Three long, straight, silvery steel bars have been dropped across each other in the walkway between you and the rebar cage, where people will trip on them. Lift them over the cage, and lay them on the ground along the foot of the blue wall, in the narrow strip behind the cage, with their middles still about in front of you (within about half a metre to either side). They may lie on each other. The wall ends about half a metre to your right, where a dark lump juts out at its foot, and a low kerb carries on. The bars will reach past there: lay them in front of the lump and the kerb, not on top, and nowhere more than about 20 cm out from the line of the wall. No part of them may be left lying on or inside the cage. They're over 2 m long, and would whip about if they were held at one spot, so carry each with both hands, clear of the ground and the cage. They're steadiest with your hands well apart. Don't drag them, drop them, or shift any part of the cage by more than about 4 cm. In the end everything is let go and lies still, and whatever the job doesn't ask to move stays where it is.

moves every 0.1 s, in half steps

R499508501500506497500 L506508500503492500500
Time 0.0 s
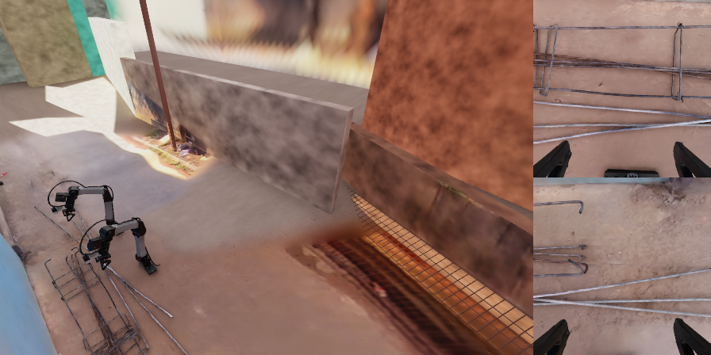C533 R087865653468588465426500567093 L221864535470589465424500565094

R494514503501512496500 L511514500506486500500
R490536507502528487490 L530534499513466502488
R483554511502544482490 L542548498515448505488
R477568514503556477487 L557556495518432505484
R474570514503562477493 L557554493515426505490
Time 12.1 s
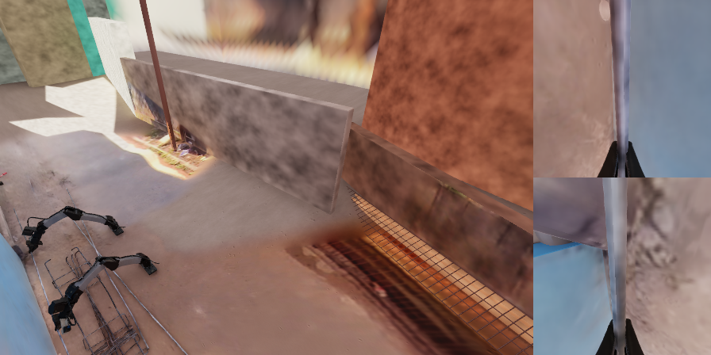C533 R011928615462579452555561557008 L176922458457577454449436442009

R461456462485502520493 L474492464488496511493
R465458470490502518493 L481496469491496508493
R464462468491502517493 L479502470493496507493
R464456468491502517493 L481496471493496507493
R469458471493502515493 L485496476494496506493
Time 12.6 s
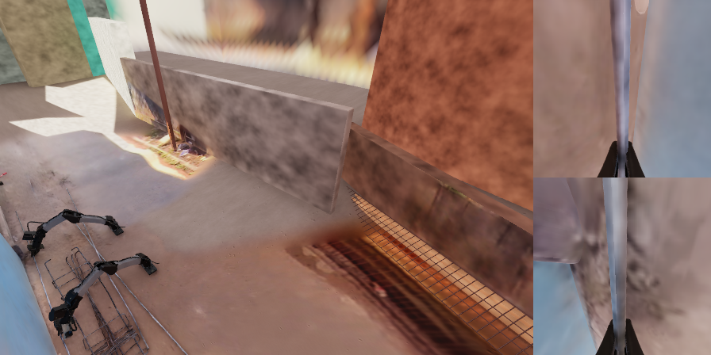C533 R011938615465583457558555560008 L176935458460581458446442439009

R472462474491502514493 L492486477493496504493
R472464474491502511493 L493480479493496504493
R474468473491502511493 L493478479491496503493
R475474474493502510493 L493484479493496501493
R478480477493502510493 L493490481494496500493
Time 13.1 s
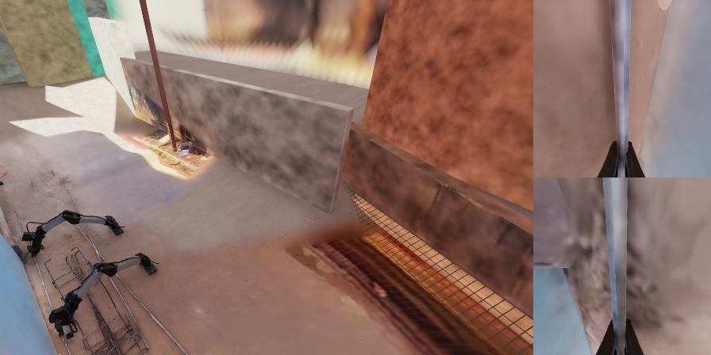C533 R011939615466585459558553562008 L176938458461583460445445437009

R481484477494500508493 L496494482494496500493
R482490478493500507493 L500494483494496500493
R483496480493500507493 L502494484496496499493
R485502481494502506493 L502500484496496499493
R485502481494502506493 L500500486496496499493
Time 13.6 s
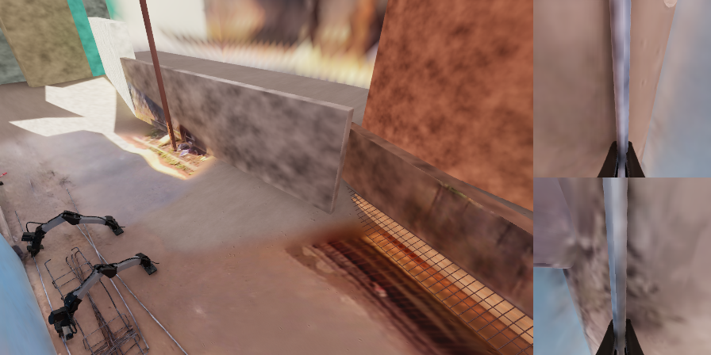C533 R011939615467585460558552562008 L175939458461584461445445437009

R486502480494500506493 L502500487496496499493
R485502481494500506493 L502500487496496499493
R485502481494500506493 L502500487496496499493
R485502481494500506493 L502500487496496499493
R486502480494500506493 L502500487
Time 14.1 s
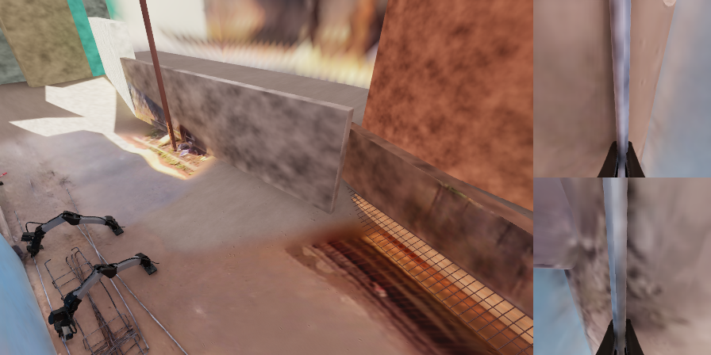C533 R010939615466585459558553562008 L175939458461583461445445437009

R488502484494502506493 L502500490
R490502487494502506493 L503500492
R490502487496500504493 L504500493
R490502487496500504493 L504500493
R492502489496500504493 L504500493
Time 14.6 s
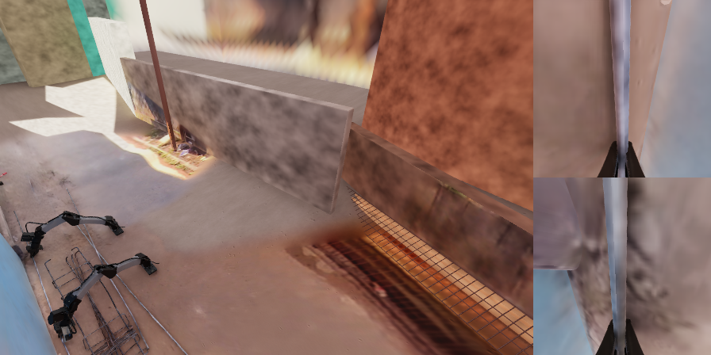C533 R010939614466585459558553562008 L174939457461583460446444437009

R493502490 L506500494
R493502490 L506500494
R495502491 L507500496
R495502491 L507500496
R495502491 L507502496
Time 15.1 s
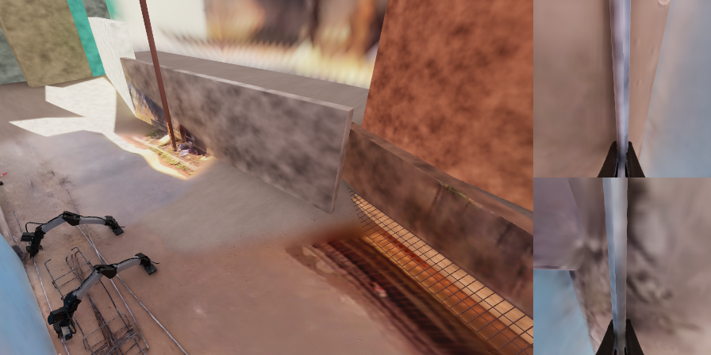C533 R009939614465584458557554562008 L174939457461583460446444437009

R496502493 L506502497
R497502494 L506500497
R497502494 L506502497
R499502496 L506500497
L506502497
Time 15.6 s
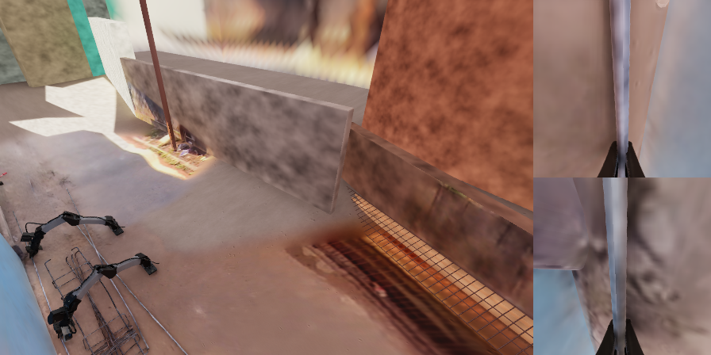C533 R009939613465583457557555561008 L174939457462583459446444437009

L504502499
L504502499
L506502500
L504502499
L503500500
R500498500
R499494499 L501498499
R499492499500502500514 L501496499501500499514
R500490500500502500505 L501494499501500499505
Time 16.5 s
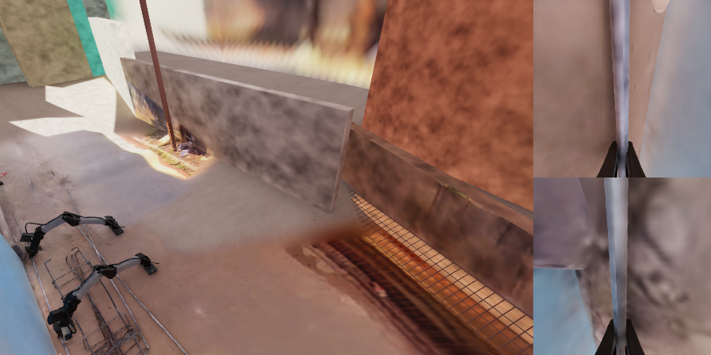C533 R008939612463582456556557560013 L176939456465583457446445437013

R501488504501502499508 L501490501501502499508
R510490510506500494500 L484486512504506507500
R515486516507500493509 L467484521507512513509
R518486516509500492507 L458484526508514514507
R524476522509500492500 L461470532507516516500
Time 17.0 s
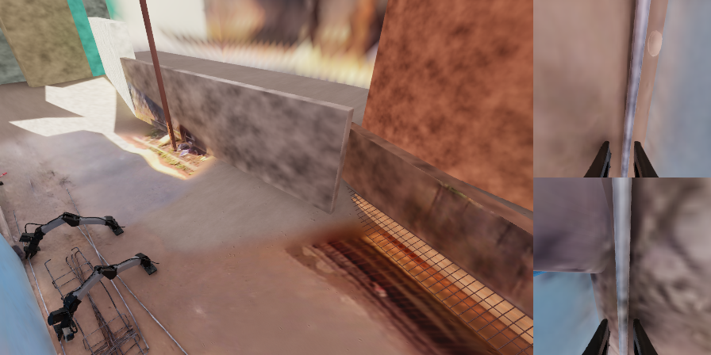C533 R006938610460580454555560558023 L180939453471584454445446436024

R529466527509500492500 L464458535505516517500
R540426542506502494500 L475416549502520520500
R554386556504502499500 L487370562500522523500
R566350572501502501500 L499334574497522525500
R564318575496500510500 L497306575489520532500
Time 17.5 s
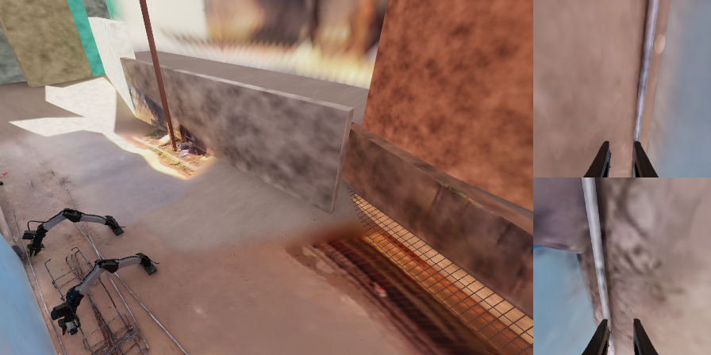C533 R014932616464582456557557559023 L187930460473585456443449436024

R566326595497502508500 L500330595494520528505
R576354613503502503500 L499368615502520523505
R592402628511500495500 L500414630511520514507
R608440632519498485500 L503446642518518510500
R620462634523496478506 L504466651525518506506
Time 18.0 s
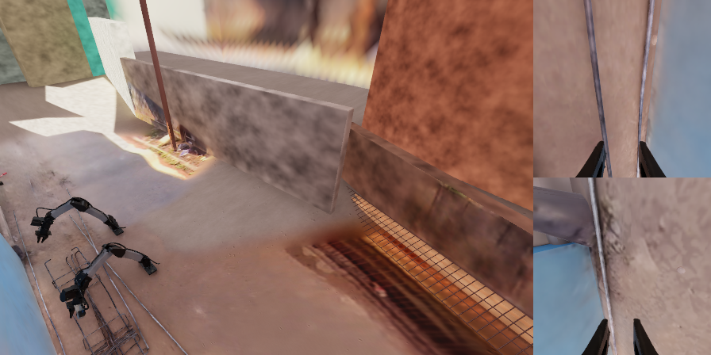C533 R026915635461583460560556557025 L198913477474587457441451436033

R625468635525496476506 L508470653527514505500
R629468637526496475500 L508470656527514502506
R632468640526494475500 L511474659528514501500
R634470640527494474500 L517476659530512499500
R639476641529494472500 L522480659530510499500
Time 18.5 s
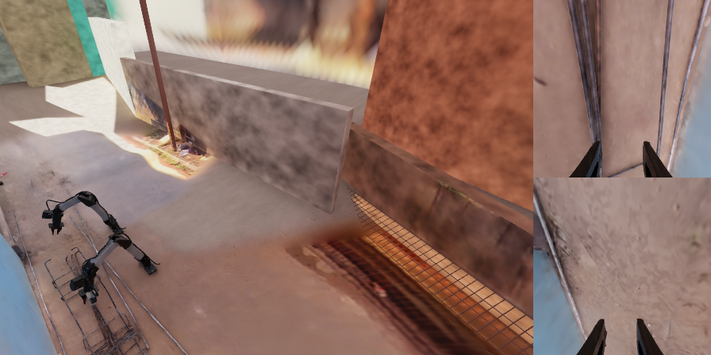C533 R043913658472591470567541561029 L207911501483594469435466432039

R643480640530494471500 L528486662531508498500
R646482640530494468500 L529488663533506496500
R647490639530494468500 L531496662535506496500
R650496636530494465500 L534506662537504495500
R643526623532492464500 L532538652538502494500
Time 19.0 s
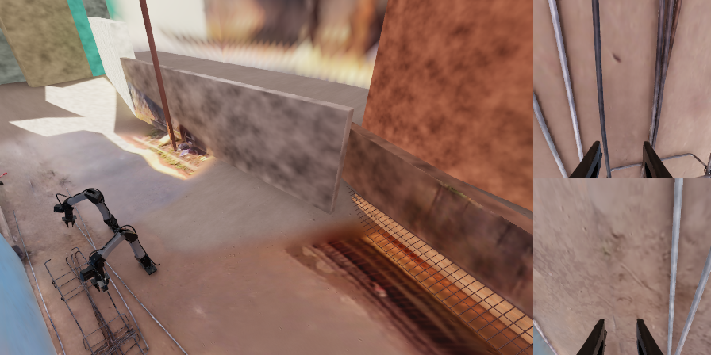C533 R061915683483597485574523564029 L219912524496598483431485430039

R636550610530492462500 L528564642538500494500
R613566580526490467500 L512578611534500498500
R588564557520490475500 L497578581527500502500
R556538535514490486500 L481554552518498510500
R539524526510492490500 L472542538512498513500
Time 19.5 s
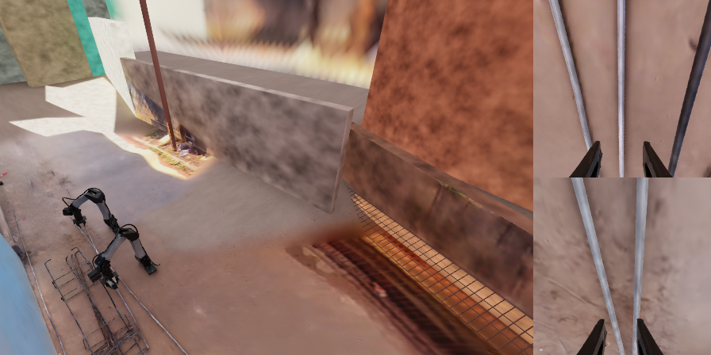C533 R074929694497600496574505567029 L227926538508600496430503429039

R532506522507494490500 L467522532511498517500
R535496519506496489500 L467510532511498517500
R539490515506496489500 L468504533511498517500
R541488514504496487500 L470504535512498516500
R544488514504496487500 L471504536512498516500
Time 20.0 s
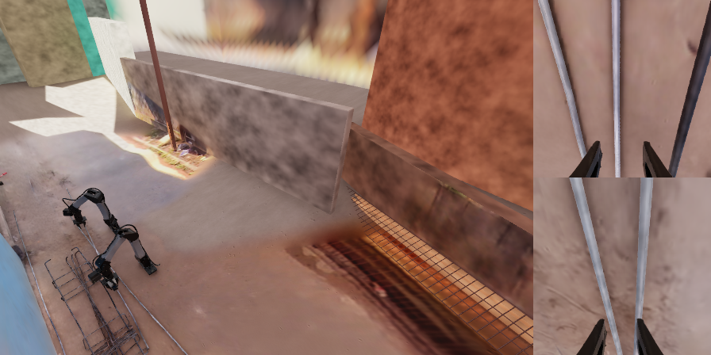C533 R073931695495600498574505567029 L226928537508600495430502429039

R545488512503496486500 L470504538515500516500
R545488512503496486500 L472502535514500517500
R539486509502498487500 L475498526512498516500
R532488505502498490500 L480496522510498513500
R524492502500498492500 L484494515507500510500
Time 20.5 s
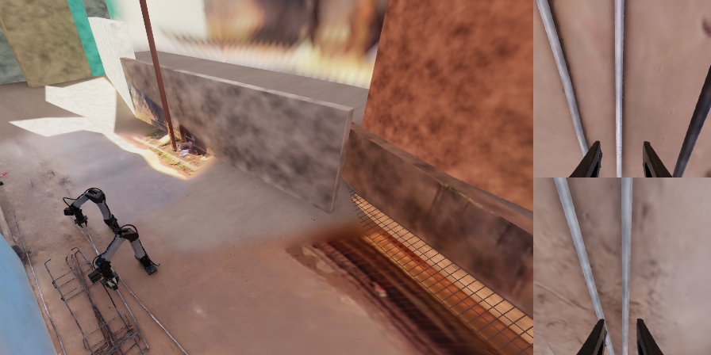C533 R076930697499600499573501568029 L223929540503600499430502428039

R517498500502500493500 L490494513504500507500
R510500499 L496494507
L500496503
hold
hold
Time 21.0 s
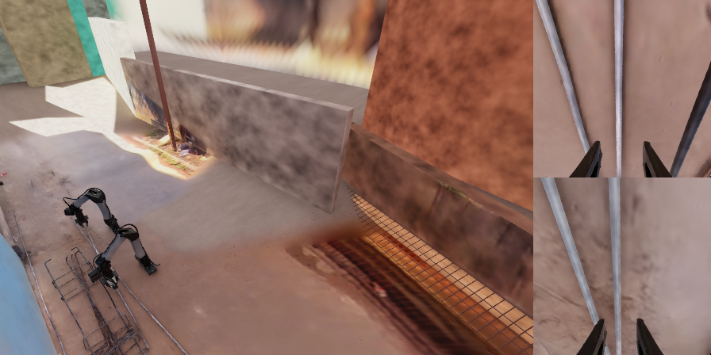C533 R079929697502600499573499569029 L222928542500600501431501428039

hold
hold
hold
hold
hold
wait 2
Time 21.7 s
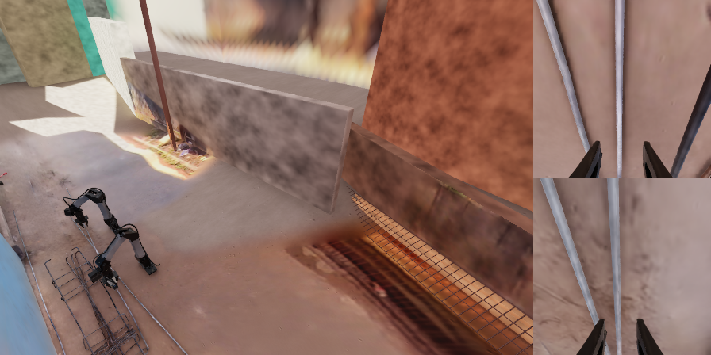C533 R079929697502600500573499568029 L222928542501600501431501428039

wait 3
R493516498 L503522500499502499500
R492530497499498501500 L506542500500504497500
R493544496 L504560501
R499552496 L500564497
R499550496 L496558493
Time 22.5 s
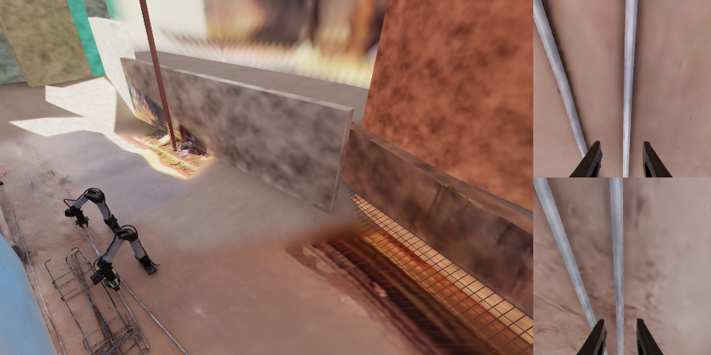C533 R078934697501600499573500568029 L224935543503600503430504429039

R499538496 L495542489496504504500
R499532496 L495536489496504504500
R500528497 L495532489
R501530496 L496532493
R504528496 L496530496
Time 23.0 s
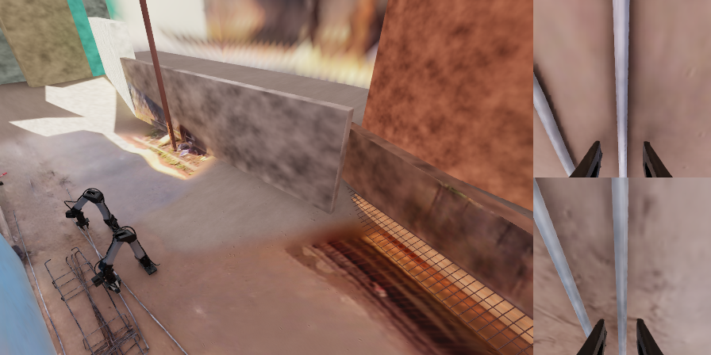C533 R077938697500600499573501568029 L223941542502600501429502430039

R504528496 L497528497
R506528497 L497528497
R506526497 L499528499
R507522496 L501528501
R506518497 L501526501
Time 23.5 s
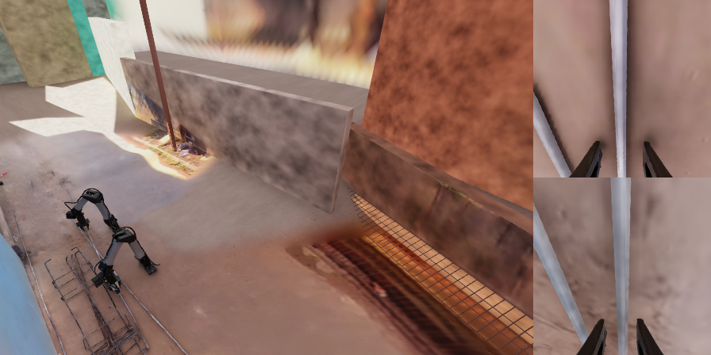C533 R077940697499600499573501568029 L223942542501600501429502430039

R507516496 L501528501
R509516497499498493500 L501528501
R510516496499498493500 L501528501
R509512497500498494500 L501526501
R506506497 L501526501
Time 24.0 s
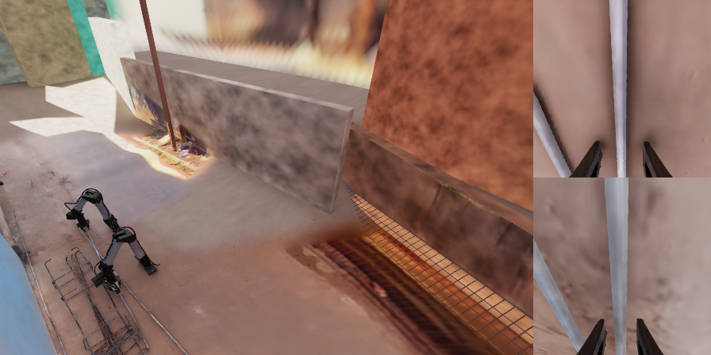C533 R077942697502600500573499568029 L223942542501600501429502430039

L501526501
L501528501
L501528501
R500500500499500499471 L501526501500500500461
R500500500499500499471 L501526501500500500461
R500500500500500500488 L496526496499500501482
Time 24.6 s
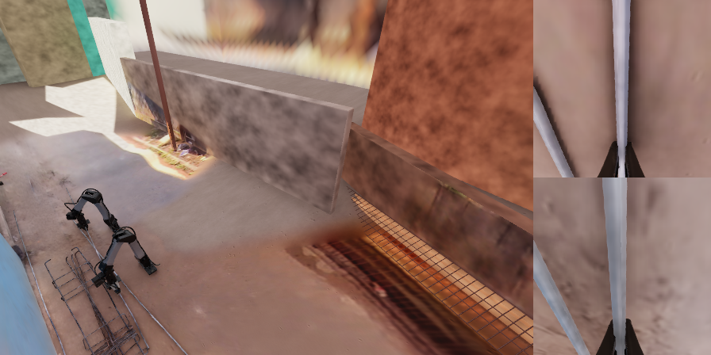C533 R078942697502600500573499568008 L223942543502600501429502429009

R499500499499500501493 L499526501500502500493
R499500499499498501493 L499526501500502500493
R500500500499498501493 L500526500500502500493
R504488504 L504512504
R508476509 L508496509
R517440520 L519452520499502501493
R528402532496498504493 L528408529497502503493
R530362535490498510493 L529366530491504511493
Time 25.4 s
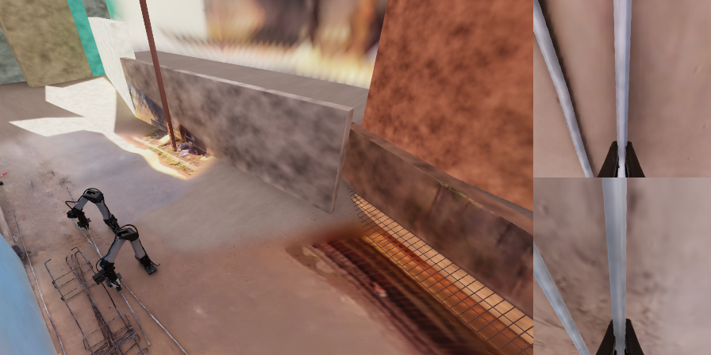C533 R080937699502600498573500568008 L226935545502600500430501429009

R525338529486498517493 L524346525486504517493
R511328512478498524493 L511342509480504522493
R501328499474498528493 L501344499475504526493
R475348463473498532493 L478366463473504529493
R453366431470498535493 L457384433470504532493
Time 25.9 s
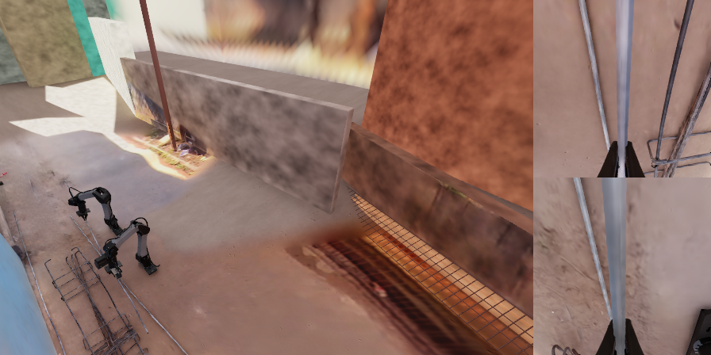C533 R081911700491599486572517567008 L227907547489599488432483429009

R441402413473498532493 L444420413473504529493
R434424408474500531493 L437446405474504528493
R431438411475500529493 L434462405477504525493
R439448428478500526493 L443468424478504521493
R435448424478500526493 L442466420477504522493
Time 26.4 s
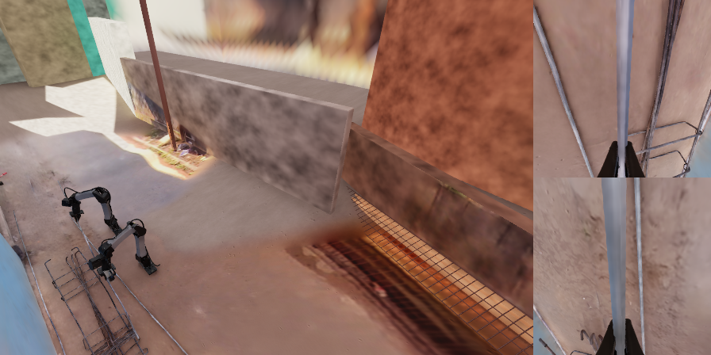C533 R074905688484596479570527566008 L221902535481596481433473430009

R428446417477498528493 L438466415475502524493
R420444405475498529493 L430466404474502525493
R431444419475500529493 L437466414474502525493
R429444418474500531493 L434464411474504525493
R427442415474500531493 L432462410473502526493
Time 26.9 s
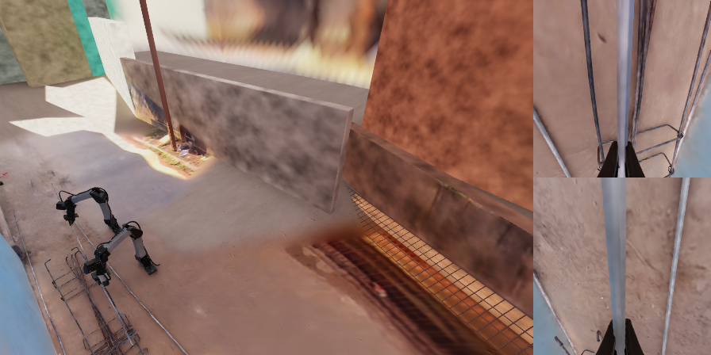C533 R065906676479594474568533565008 L214902525477594476436466431009

R417440402474498531493 L427462398473502526493
R425438414475500532493 L434462411474502525493
R425434414475500532493 L432458410473502526493
R424432412474500533493 L431458408471502528493
R414430402472500535493 L426456400471502528493
